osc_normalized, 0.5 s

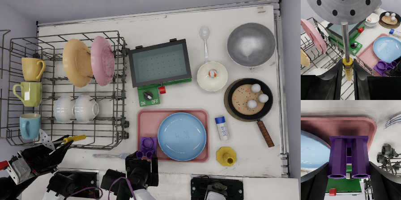R 133 -32 89, 17 -1 -99, 0 100 -1, 67. L 215 157 331, 70 -70 -13, -71 -71 -1, 16. Camera 288 -206 876, 8 19 -98, 0 -98 -19

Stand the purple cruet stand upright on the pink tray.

[0.007, 0.036, -0.089, 0.034, -0.004, 0.005, 0.42, 0.000, 0.000, 0.000, 0.000, 0.000, 0.000, 1.00]
